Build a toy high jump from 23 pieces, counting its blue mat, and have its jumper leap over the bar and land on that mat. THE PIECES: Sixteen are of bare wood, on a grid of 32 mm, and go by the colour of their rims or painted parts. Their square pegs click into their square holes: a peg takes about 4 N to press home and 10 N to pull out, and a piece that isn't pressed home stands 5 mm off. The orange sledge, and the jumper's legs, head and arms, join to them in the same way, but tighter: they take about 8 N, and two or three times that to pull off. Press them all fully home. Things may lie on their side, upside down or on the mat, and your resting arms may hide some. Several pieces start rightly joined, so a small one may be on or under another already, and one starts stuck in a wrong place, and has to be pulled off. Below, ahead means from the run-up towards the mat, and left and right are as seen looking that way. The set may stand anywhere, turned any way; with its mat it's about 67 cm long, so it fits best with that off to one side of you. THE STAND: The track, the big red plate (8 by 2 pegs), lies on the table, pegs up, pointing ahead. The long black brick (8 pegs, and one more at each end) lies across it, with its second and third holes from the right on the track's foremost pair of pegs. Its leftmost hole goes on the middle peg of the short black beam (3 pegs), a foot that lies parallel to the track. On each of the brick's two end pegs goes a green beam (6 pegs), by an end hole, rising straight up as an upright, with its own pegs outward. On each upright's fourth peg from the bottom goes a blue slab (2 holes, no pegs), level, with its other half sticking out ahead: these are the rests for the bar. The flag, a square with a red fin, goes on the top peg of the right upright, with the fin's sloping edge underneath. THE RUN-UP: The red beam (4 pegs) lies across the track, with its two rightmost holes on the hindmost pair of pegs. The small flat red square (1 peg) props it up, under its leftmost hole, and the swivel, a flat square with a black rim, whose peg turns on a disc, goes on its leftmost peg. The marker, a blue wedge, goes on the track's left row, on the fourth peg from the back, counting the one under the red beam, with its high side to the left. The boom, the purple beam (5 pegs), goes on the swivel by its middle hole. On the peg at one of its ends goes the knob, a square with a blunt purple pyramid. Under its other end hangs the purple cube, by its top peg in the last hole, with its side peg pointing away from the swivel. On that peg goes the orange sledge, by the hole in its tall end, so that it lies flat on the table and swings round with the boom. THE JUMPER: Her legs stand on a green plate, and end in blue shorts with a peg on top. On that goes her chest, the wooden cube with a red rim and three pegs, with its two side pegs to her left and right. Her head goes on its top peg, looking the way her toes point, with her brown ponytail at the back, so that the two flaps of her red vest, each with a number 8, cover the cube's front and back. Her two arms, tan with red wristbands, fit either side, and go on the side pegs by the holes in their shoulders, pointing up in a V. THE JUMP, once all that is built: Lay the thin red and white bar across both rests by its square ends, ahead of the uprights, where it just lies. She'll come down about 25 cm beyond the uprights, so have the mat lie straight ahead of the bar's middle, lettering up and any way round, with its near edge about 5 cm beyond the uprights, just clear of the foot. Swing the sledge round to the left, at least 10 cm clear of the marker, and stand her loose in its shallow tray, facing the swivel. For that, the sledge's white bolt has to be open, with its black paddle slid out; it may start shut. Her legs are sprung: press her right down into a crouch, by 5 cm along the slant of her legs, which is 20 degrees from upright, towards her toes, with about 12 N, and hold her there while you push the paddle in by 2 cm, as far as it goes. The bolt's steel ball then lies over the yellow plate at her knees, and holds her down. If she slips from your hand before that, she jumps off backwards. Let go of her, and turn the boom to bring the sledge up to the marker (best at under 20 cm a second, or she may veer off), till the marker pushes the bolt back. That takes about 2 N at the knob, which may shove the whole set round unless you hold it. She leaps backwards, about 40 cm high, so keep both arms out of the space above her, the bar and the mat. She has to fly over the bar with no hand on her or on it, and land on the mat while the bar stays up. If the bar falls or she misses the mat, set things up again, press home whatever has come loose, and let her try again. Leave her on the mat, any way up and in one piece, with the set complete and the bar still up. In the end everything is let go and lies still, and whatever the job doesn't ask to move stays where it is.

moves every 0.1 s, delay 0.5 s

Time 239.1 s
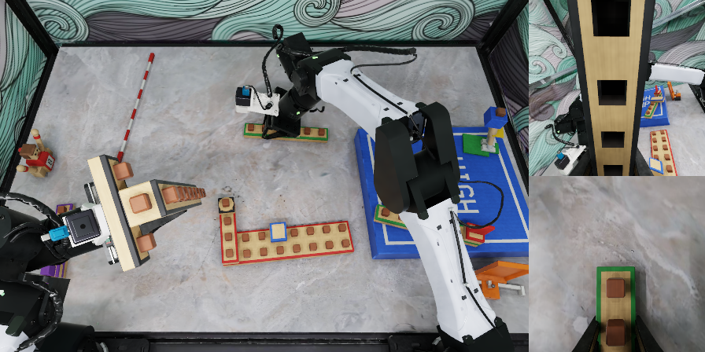C563 R500677367450587505508499600031 L473609296594493533532541415031

R501438489507498500490 L488505522493490499490
R501435488508498501490 L487504521494490499490
R503439486508498500490 L486504522494490499490
R504452487506498499490 L487500519496491499490
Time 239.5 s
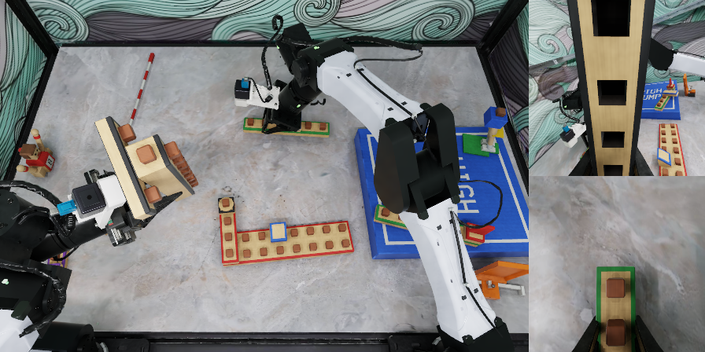C563 R501672366451587504508500600031 L470614305589497545543531415031

R506451483506497499490 L486502520496491499490
R507450480506497499490 L484502521495490499490
R507455482505497499490 L487499518497492499490
R508452479506497499490 L485500519497491500490
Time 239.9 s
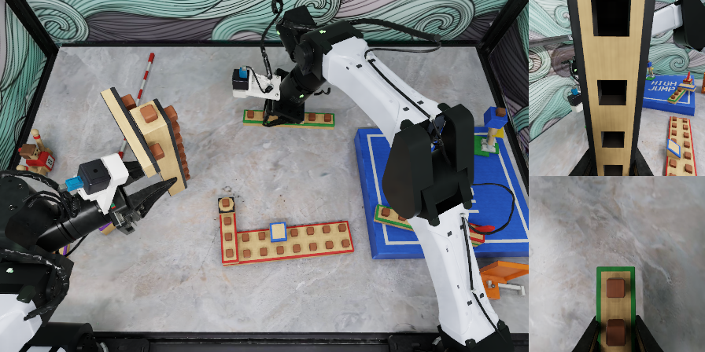C563 R501659363452588507507496600031 L465620313583504555554520418031

R509451477506497498490 L484502520496491500490
R509458479506497498490 L486500517497492500490
R510456476506497498490 L484503517496491500490
R512455474506497498490 L482504517496491500490
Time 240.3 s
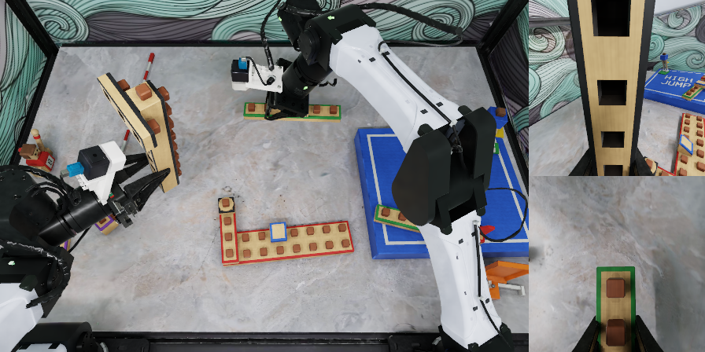C563 R502648360454588509506493600031 L460625319576509564563512423031

R511463477505497498490 L485502516497492500490
R513460474505497498490 L483504517496491500490
R514460472505497498490 L482504516496491500490
R513466475505497498490 L484501515498492500490
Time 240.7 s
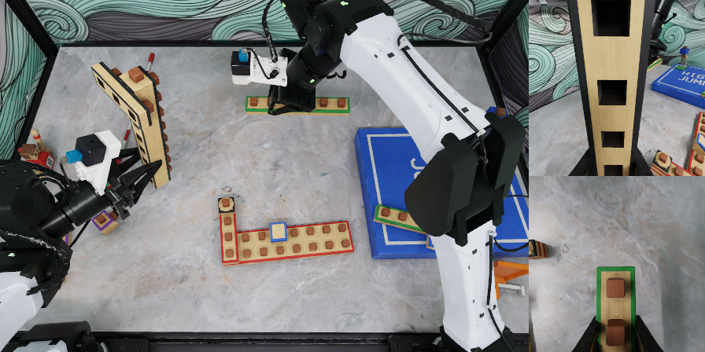C563 R504638355455588512505489599031 L455630324569515571571507429031

R514463472505497498490 L484502515498493500490
R516462470506497498490 L485502515498494501490
R514468473505497498490 L488498514500496501490
R516466471505497498490 L494493514503500503490
